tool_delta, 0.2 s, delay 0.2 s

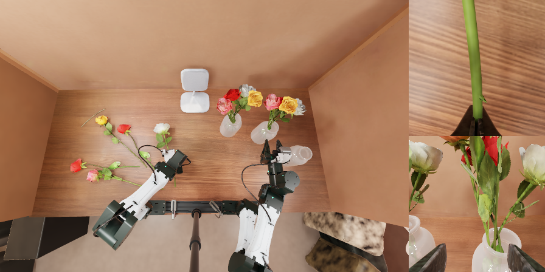R 328 717 153, 4 13 99, 100 -1 -4, 50. L -124 945 60, -3 99 16, 98 -1 22, 4. Camera 998, 4 97 24, 100 -4 0

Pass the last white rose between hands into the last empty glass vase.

R518426476522499502501 L562565447459530518496
